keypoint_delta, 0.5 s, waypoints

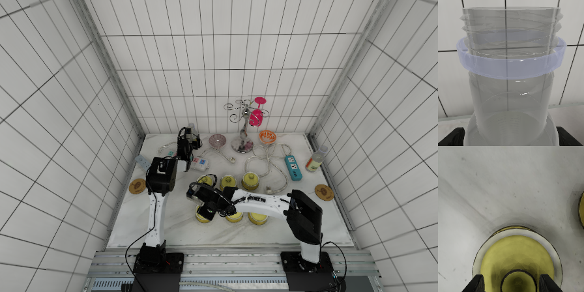R -82 802 297, -43 88 20, 42 0 91, 45. L -172 792 747, 13 10 99, 99 0 -13, 73. Camera 896, -1 77 64, 100 1 0

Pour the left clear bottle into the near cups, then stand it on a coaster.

R501502502503500505499500496 L500501500490498501510498499
